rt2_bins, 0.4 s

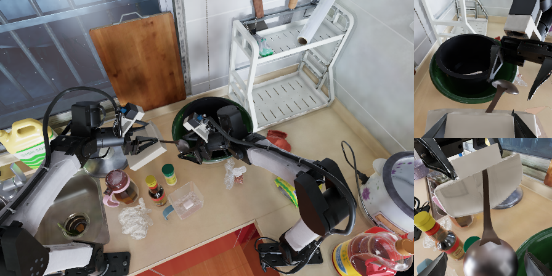R 310 13 198, 12 93 -34, 96 -20 -20, 78. L 327 113 259, 34 -85 -41, -92 -39 4, 60. Camera -112 -47 875, 55 -2 -83, -5 -100 -1

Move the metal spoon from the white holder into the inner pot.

0 128 128 127 128 129 128 38 128 128 128 128 128 128 117
